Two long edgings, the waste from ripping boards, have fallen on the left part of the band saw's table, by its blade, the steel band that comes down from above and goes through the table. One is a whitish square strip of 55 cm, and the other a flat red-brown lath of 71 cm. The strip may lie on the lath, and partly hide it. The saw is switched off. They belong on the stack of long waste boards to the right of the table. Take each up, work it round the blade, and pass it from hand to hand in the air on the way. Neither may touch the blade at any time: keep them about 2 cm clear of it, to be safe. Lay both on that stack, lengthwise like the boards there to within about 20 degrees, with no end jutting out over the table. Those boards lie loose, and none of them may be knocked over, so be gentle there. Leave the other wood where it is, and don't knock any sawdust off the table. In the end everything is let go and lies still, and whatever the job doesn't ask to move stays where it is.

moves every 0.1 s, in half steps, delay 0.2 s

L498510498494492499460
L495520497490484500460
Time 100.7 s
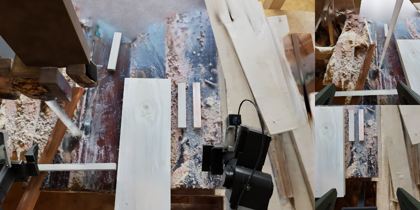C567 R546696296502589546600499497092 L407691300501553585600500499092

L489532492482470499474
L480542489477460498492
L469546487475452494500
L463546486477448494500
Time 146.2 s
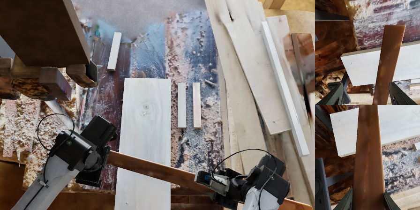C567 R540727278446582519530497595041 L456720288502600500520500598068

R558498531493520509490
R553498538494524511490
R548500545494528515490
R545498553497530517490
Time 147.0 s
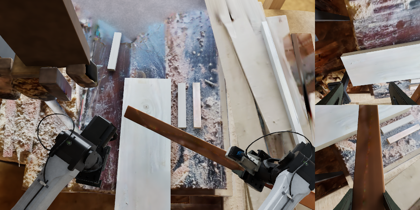C567 R562724294453581535549491587041 L456720288502600500520500598068

R531502568498538523490
R531506568498538523490
R531508568500538522490
R527510568499538520490
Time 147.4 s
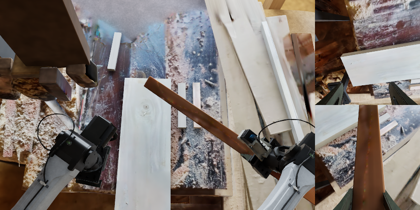C567 R571722306459578547564488576041 L456720288502600500520500598068

R526512571497536521490
R526514571495536521490
R530518570495536519490
R531522568495536517490
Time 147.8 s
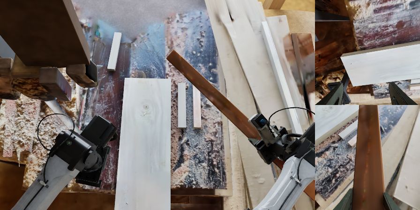C567 R578722318467575557577486563041 L456720288502600500520500598068

R535524567494538515490
R539528566494538511490
R541530566493538509490
R543532566493538509490
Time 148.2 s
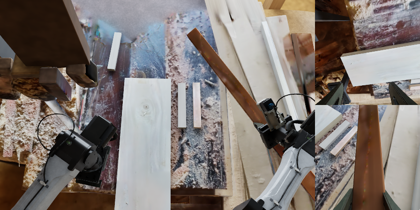C567 R585723330474572565586487549041 L456720288502600500520500598068

R546532567495538507490
R548532569495540505490
R545532566495538505490
R534526545494530503490
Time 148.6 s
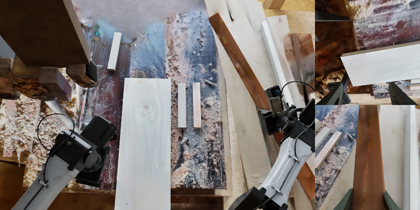C567 R592726341484570569593487534041 L456720288502600500520500598068

R530530536496528501490
R530530532496524499490
R530530534498522498490
R525534528496520499490
